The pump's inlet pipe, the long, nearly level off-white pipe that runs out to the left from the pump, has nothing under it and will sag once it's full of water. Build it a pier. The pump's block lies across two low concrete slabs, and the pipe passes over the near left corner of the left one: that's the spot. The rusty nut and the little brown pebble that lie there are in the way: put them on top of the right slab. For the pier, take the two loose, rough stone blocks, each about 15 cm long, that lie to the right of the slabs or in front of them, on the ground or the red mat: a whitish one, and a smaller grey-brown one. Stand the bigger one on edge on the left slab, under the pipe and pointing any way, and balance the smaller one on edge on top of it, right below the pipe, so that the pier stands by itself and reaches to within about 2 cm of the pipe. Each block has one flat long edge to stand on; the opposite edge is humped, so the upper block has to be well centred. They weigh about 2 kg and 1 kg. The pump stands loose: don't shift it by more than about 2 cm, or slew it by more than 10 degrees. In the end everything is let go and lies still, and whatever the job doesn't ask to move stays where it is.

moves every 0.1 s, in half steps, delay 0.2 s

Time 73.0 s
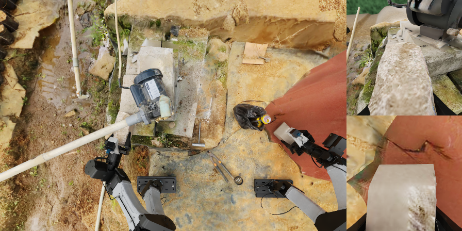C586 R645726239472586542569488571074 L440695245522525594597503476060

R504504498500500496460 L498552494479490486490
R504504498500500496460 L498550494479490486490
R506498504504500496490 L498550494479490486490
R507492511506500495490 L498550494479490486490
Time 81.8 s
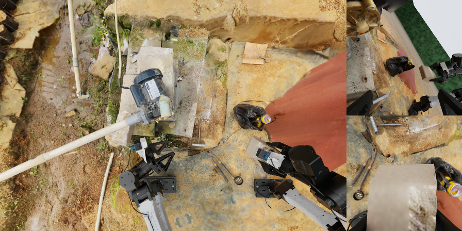C586 R583672224469592525537487592071 L497676228581502559530413461094

R423486510503496518490 L530532496465510481500
R413488505498494520490 L532530499463510481500
R409488503496494522490 L534530499461510481500
R423486506498496520490 L528528500467506483500
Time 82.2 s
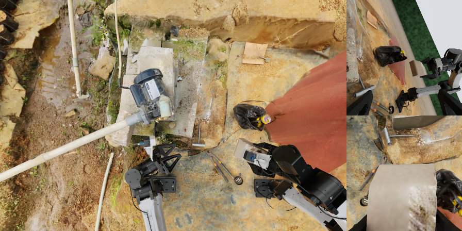C586 R573674222464591520531492595071 L503676226587502549519407469094

R414490501498494522490 L532528499465510483500
R408490496496492524490 L534528501461510483500
R420488497496494522490 L528526502467506487500
R418490495494494522490 L532522501467508487500
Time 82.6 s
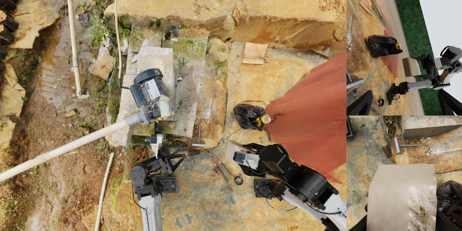C586 R564676221460591514525496597071 L509677225592501538510403479094

R422486496496494522490 L530520500469506489500
R426482496496496522490 L530518500471508490500
R428482494496496522490 L530518500471508490500
R436480497496496522490 L526516502473506492500
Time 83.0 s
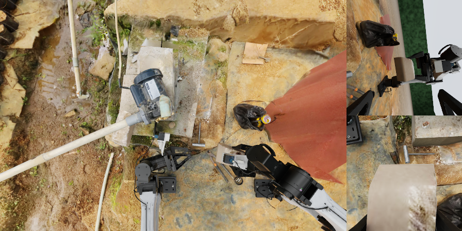C586 R556679218458590508520501598071 L515677223596500529504401488094

R442480497498498520490 L524516500477504492500
R448478500498498520490 L518512499480502494500
R456476500499500518490 L510514505484496497500
R458478501497500516490 L508518505484496497500
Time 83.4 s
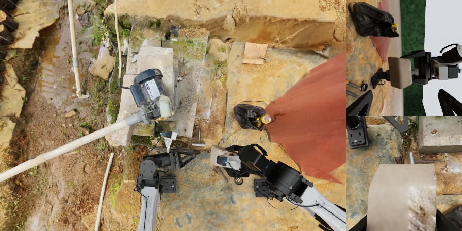C586 R550681217455589504516504599071 L521678222598499519499400499094

R460480499497500514490 L508518505484498499500
R458482497497500514490 L510520503484498499500
R466482497499502512490 L506518502486496501500
R474480500499502512490 L504514502490496501500
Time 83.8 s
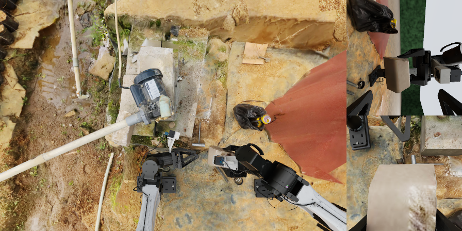C586 R549682216455589502514505599071 L522678221599499516499400501094

R478478502499504512490 L500514506490494501500
R478478504499504512490 L499514508492492501500
R478478504499504512490 L497514508492492501500
R478478504499504512490 L497514508492492501500
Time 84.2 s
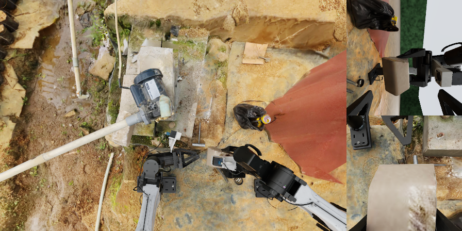C586 R548682216455589502514505599071 L523678221599499514499400502094

R478478504499504512490 L497514508492492501500
R478478504499504512490 L497514508492492501500
R478478504499504512490 L497514508492492501500
R482482505501502510490 L497514508492492501500
R486488503502500506490 L497512508492492501500
R492494499 L497512508492492499500
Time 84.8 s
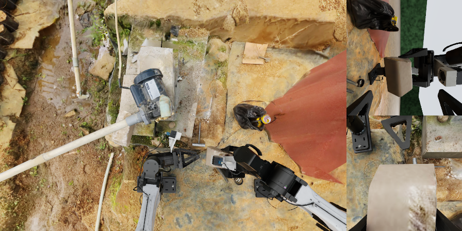C586 R546680216452588502515506599071 L523678221599499515499400502094

R494496500 L500510506494494500500
R494496498 L500510504494496500500
R494496500 L500510504494496500500
R496496500 L500510502494496500500
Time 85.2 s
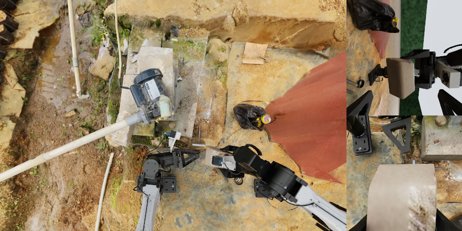C586 R546680216452588502515506599071 L523678221599499516499400503094

R496496500 L500510504494496500500
R496496500 L500510502494496500500
R496496500 L500510502494498500500
R496496500 L500510502494498500500
R496496500 L500510502494498500500
R496496500 L500510502494498500500
R498498500 L505510506498496502500
L511508511500496502500
L529508508502502502500
L544506506502508502500
L558498499504518500500
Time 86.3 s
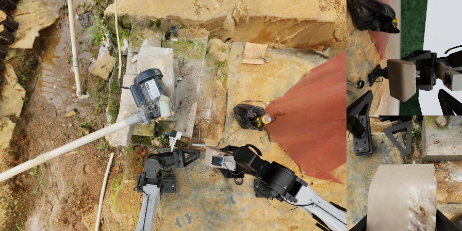C586 R545680216451587502515506599071 L525679222599500516499400504094

L565490495508522499500
L567488493508524499500
L565490491508526497500
L557492491506524498500
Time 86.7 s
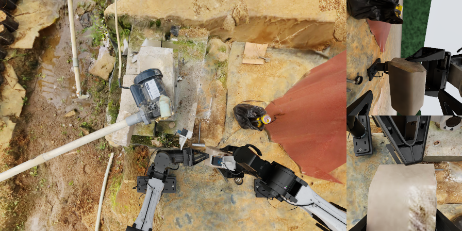C586 R545680216451587502515506599071 L534681220600501503501400507094

L551496492504522498500
L541494491504516498500
R504502498 L535498493502514498500
R504502498 L524500496502510500500
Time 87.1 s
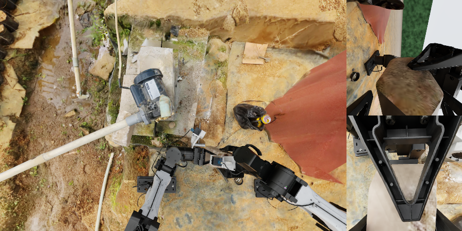C586 R545679216451587502515506599071 L545681218599501488502400507094

R502502498 L516500501500506500500
L508498503
R504502498 L504502502
R504502498 L504500502500502502460
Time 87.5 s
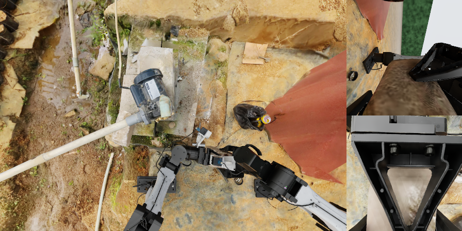C586 R545679216451587502515506599071 L548681217599501484502400507094

R504502498 L504500500500502500460
R504502498 L502500500500502500460
R504502498 L502502500498500502460
L502504500498500502460
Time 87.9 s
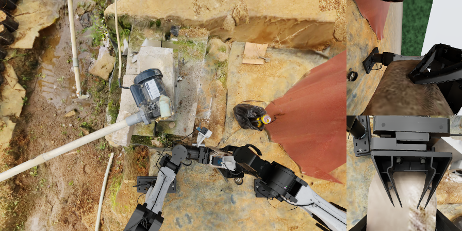C586 R545679216451587502515506599071 L548681218599501484502400506054

L502504500498500502460
L500504500498500502460
R510514497497500492490 L502484500506502497490
R517524493495502488490 L504466502517502491490
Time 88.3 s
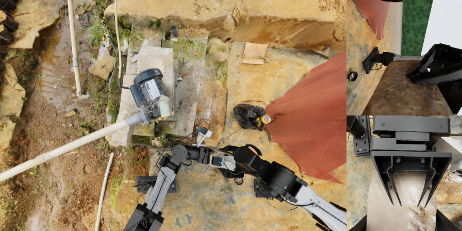C586 R545679216451587502515506599071 L548681218599501484502400506054

R516524495495502488490 L504466502517502491490
R516524495495502488490 L504466504517502491490
R517524493495502488490 L504468504515500491490
R517524493495502488490 L504466504517500491490
R517524493495502488490 L504468504515500491490
R516524495495502488490 L504468504515502491490
R516524495495502488490 L504466502517502491490
R516522495495502488490 L504466502517502491490
R517522493495500488490 L504466504517500491490
R516522495495502488490 L504466504517500491490
R516522495495502488490 L504466504517500491490
R516522495495502488490 L504466504517502491490
R516522495495500488490 L504466502517502491490
R516522495495500488490 L504466502515502491490
R516522495495502488490 L504466504517500491490
R516522495495502488490 L504468504515500491490
R516522495495502488490 L504466504517500491490
R516522495495500488490 L504466504517500491490
R516522495495500488524 L504466502517502491490
R516522495495500488524 L504468502517502491490
R516522495495502488522 L504466502517502491490
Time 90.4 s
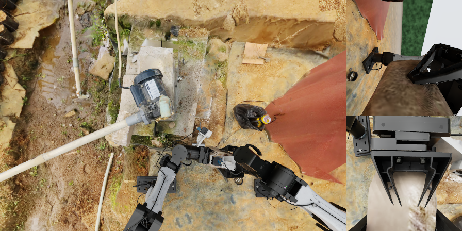C586 R545679216451587502515506599072 L548681218599501484502400507054

R523532494493502481500 L502458504521500490490
R522538496492502479500 L502450502525500488490
R522538496492502479500 L502448502527500486490
R528520496493502481500 L500460500521502490490
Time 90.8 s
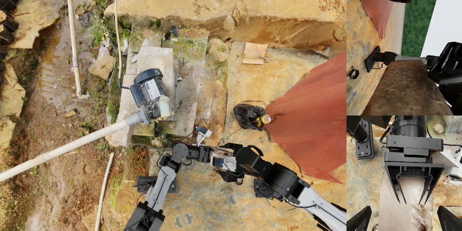C586 R544677216448585503514505599094 L548684218599503484505401512054

R534502497493502483500 L498472498515502491490
R545486496493502483500 L498470496515502491490
R553482492493502481500 L500468496519502490490
R557488491492502479500 L498464496519502490490
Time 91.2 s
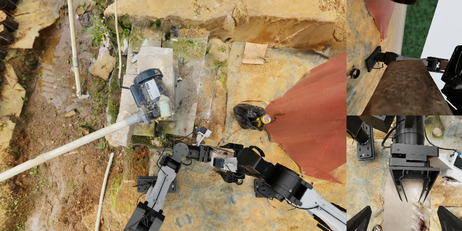C586 R544673216445584504514504599094 L548685218599504485507401514054

R555500488490502477500 L498462496521504490490
R551512488488500475500 L498462496521504488490
R545528490488502475500 L498460496523504488490
R541530491488502475500 L500458496523504486490
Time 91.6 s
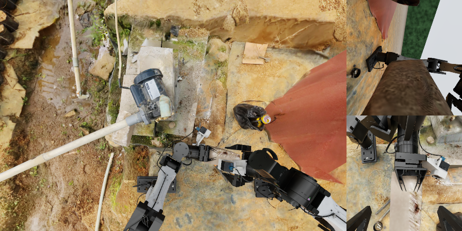C586 R547664216443582505514503599094 L548686218599505485508402516054

R539532493488502477500 L500456496523504486490
R537524495490502477500 L498456496525504486490
R537524495492502479500 L498454494525504486490
R535524495492502479500 L498454494525504486490
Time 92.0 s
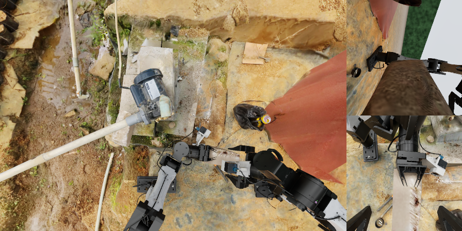C586 R549662216443582505514503599094 L548687218599506485508402517054

R535526495490502477500 L498454494525504486490
R532528497490502477500 L498454494525504486490
R530534496490502477500 L498454494525504486490
R528546496488502475500 L498454494525504486490
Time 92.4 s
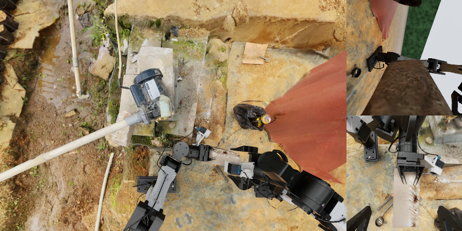C586 R550658216442581506513502599094 L548687218599506485508402517054

R526550496488502475500 L498456494525504486490
R526548498488502475500 L498458494523504488490
R526548498488502475500 L500466496519504490490
R526548498488502477500 L500474498515502491490
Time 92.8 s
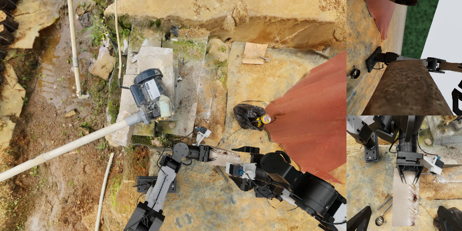C586 R551658216442581506513502599094 L548684218599504485506401513054

R524548498488502477500 L500478500513502493490
R524548498488504477500 L500480500511502493490
R524548498488504477500 L500482500510502495490
R524548498488504477500 L502482500510500495490
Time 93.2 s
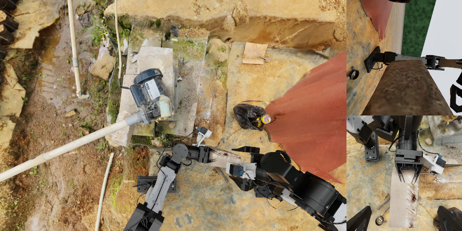C586 R551658216442581506513502599094 L548683218599503484505401510054

R524548498488504477500 L502484502508500495490
R524548498488504477500 L502484504508500495490
R524548498488504477500 L502484504508500495490
R522546498490502477500 L502484504508500495490
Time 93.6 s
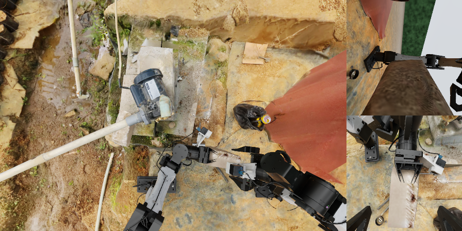C586 R551658216443582505513502599094 L548683217599503483504401510054

R518542499490502479500 L502484504508500497490
R512534501493502483500 L502486504508500497490
R510524503497502488500 L502486504506498497490
R508520503499502490500 L502486504506498497490
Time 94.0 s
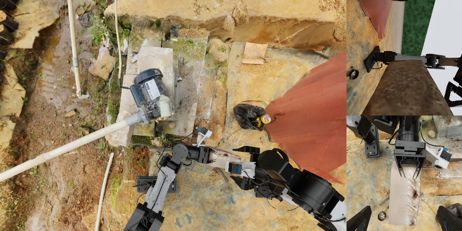C586 R553662215447585502514506599094 L548683217599503483504400509054

R508518503499502490500 L502486504506498497490
R508518503499500490500 L502486504506498497490
R508518503499500490500 L502486504506498497490
R508518503499500492500 L502486504506498497490
R506516502499502492500 L502486504506498497490
R506518502499502492500 L502486504506498497490
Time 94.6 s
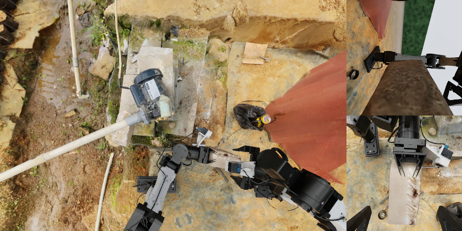C586 R553662215448585503514506599094 L548683217599502483504400509054

R506516502499502492500 L502488504506500497490
R506516502499502492500 L502490504
R506514502499502492500 L502492504
R506514502499500492500 L502494504
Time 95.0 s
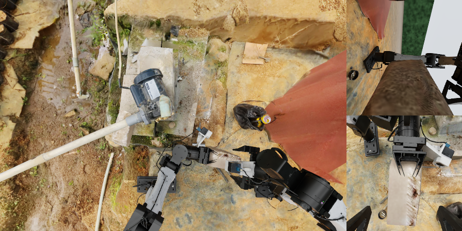C586 R553662215448585502514506599094 L548682217599502483503400507054

R506514502499500492500 L502494504
R506514502499502492500 L502494504
R506514502499502492500 L502494504
R506514502499502492500 L502496504
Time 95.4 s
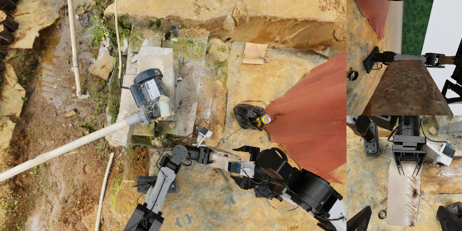C586 R553662215448585502514506599094 L548682217599502483503400507054

R506514502499502492500 L502496504
R506514502499502492500 L502496504
R504514502498500494500 L502496504
R502510502 L502496504
R502506500 L502496504
R502504500
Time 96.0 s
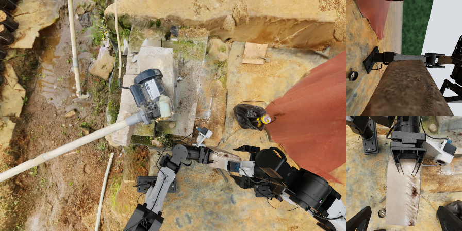C586 R553664215450587502515506599094 L548681217599501483502400506054

R502504500
hold
hold
R502504500 L494510503500496504490
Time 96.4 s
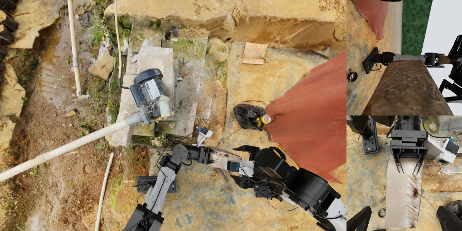C586 R554664215450587502515506599094 L548680218599501483502400505054

L486518505502492506490
R502504500 L469522510509486509490
L453522514513478511490
L432524519519470512490
L422534518521466514490
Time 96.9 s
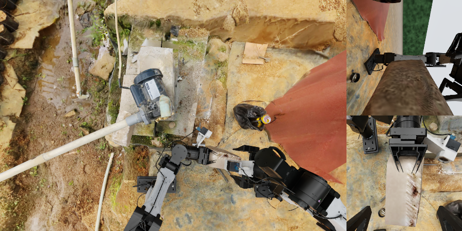C586 R554664215451587502514506599094 L545680219599503487503400498054

L419546511519466518490
L421552508516466519490
L423552506514468519490
L424550502514468519490
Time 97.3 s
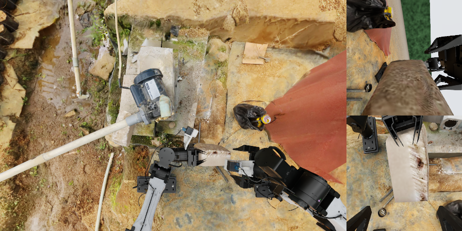C586 R554664215451587502514506599094 L533677223599506508508402480054

L426550500514470519490
L426548496514470519490
L430548492515472517490
L433546490513474517490
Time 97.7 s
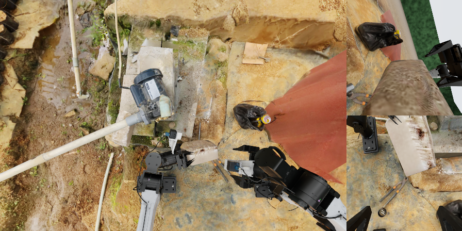C586 R554664215451587502514506599094 L520677226595510530521408466054

L437544489513474517490
L439542489513476515490
L441540485513476515490
L443540485513476515490
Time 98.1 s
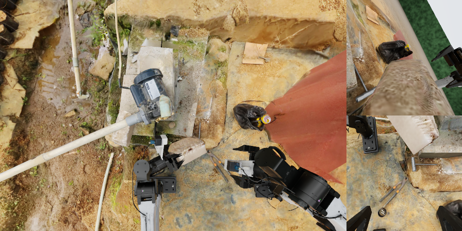C586 R554664215451587502514506599094 L510677227587512548535416458054

L447538484511478513490
L449536482513480513490
L451534482513482513490
L453534482513482513490
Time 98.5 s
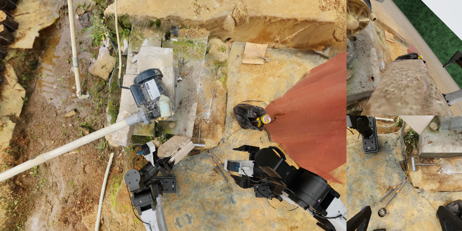C586 R554664215451587502514506599094 L496677228570512570556430455054

L455530482513482513490
L457528482513482513490
L453524484515484513490
L451520486515484515490
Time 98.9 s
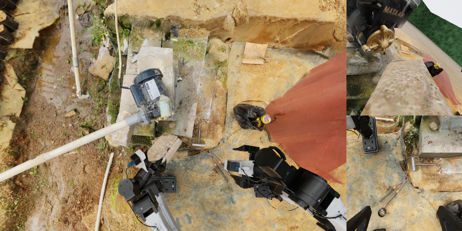C586 R554664215451587502514506599094 L484677227552510585574446461054

L447520486515484517490
L447518486514482519490
L447512484512482519490
L447506484512480519490
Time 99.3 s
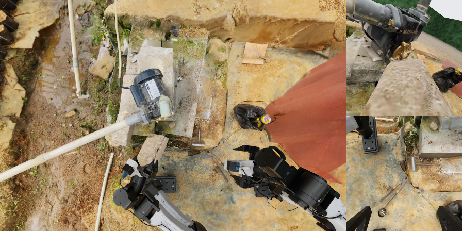C586 R554664215451587502514506599094 L474675226535507593587462470054

L443496481511480517490
L439486483509480517490
L455492486505488510490
L449488490505490510490
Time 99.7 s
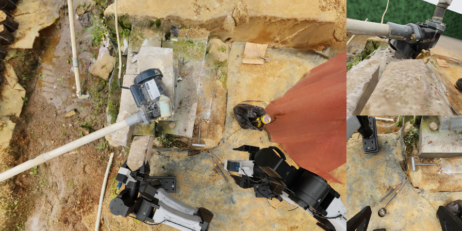C586 R554664215451587502514506599094 L460673223512504599597481489054

L445484491505488514490
L441482491505486514490
L440490497503484514490
L448498502503484514490
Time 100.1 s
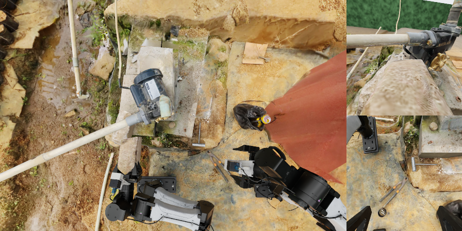C586 R554664215451587502514506599094 L451670222501502600600491499054

L452506504503482512490
L454514504501480508490
L462524503500484498490
L461536505499484490490
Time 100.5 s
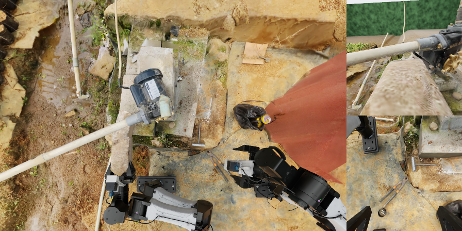C586 R554664215451587502514506599094 L446666222496499600600507504054

L463544507499486488490
L463548509499484488490
L465544507497484488490
L474542504497488484490
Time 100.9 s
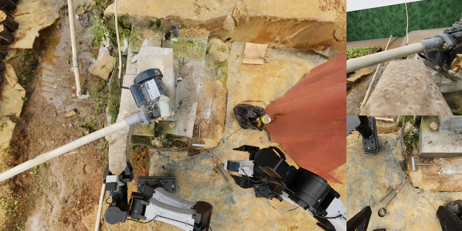C586 R554664215451587502514506599094 L444667223493498600599509507054

L480540502496492480490
L484542501496494480490
L484540501496494480490
L484540501495494482490
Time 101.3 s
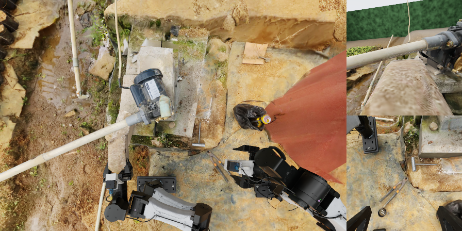C586 R554664215451587502514506599094 L443668223492498600599509508054

L484540501496494480490
L484540501496494480490
L484540501496494480490
L484540501496494480490
L484540501496494480490
L484540501496494480490
L484540501496494480490
L484536501495494482490
L488526501497496488490
L492512501498498494490
L498504500
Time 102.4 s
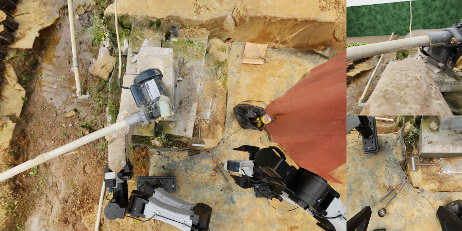C586 R554664215451587502514506599094 L442672223490500599599502510054

hold
L504500500
L504500500
L504500500
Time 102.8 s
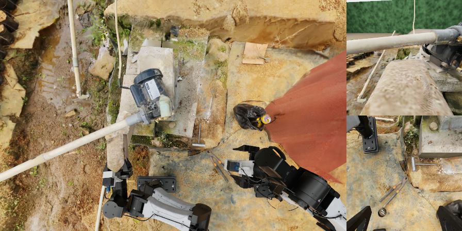C586 R554664215451587502514506599094 L440673223489501599599499511054

L504500500
L504500500
L504500500
L504498500
L504498500
L504498500
L504498500
L504506500
L504512498502502504490
L508504503500506502490
L509490509500512500490
L509476511502516504490
L507468513501516508490
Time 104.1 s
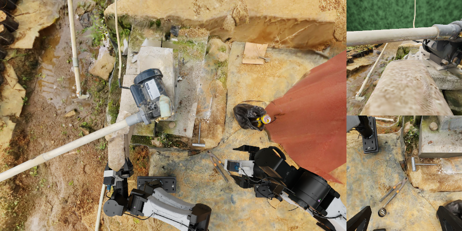C586 R554664215451587502514506599094 L440676224489502599599497511054

L507460513503516514490
L505460514503518514490
L505464516503520514490
L503464518505520514490
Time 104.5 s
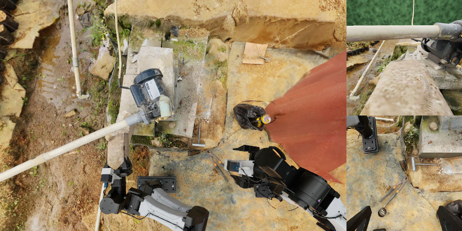C586 R554664215451587502514506599094 L440677225493503600600493507054

L500466520505522514490
L500466520505524514490
L498466522505522514490
L498468520505522516490
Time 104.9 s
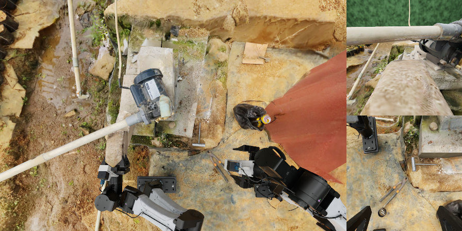C586 R554664215451587502514506599094 L438677228500503600600493501054

L500468520507520519490
L501468518507520519490
L501468516507518519490
L501468514507516519490
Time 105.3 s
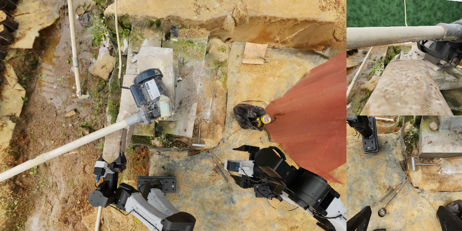C586 R554664215451587502514506599094 L436677231506503600600494494054

L501470512507514519490
L501470510507512517490
L501476508505508514490
L502482504503506510490
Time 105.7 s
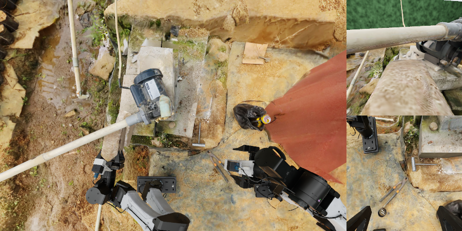C586 R554664215451587502514506599094 L434677233510502599599497490054

L500488502502502506490
L498490502
L498490502
L498490502
